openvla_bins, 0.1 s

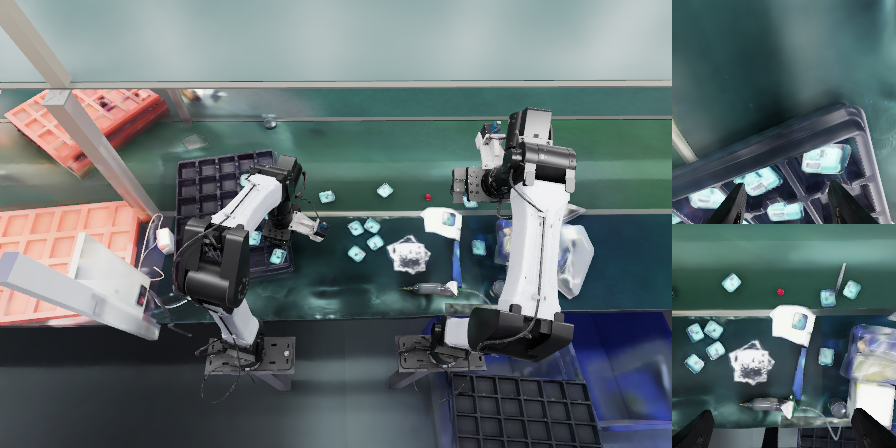R 296 -71 758, -2 5 100, 100 -1 2, 95. L -133 33 942, -2 50 87, -23 84 -49, 57. Camera 929, 1 -49 -87

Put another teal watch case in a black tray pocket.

128 128 128 128 128 128 255 151 131 130 128 135 141 154
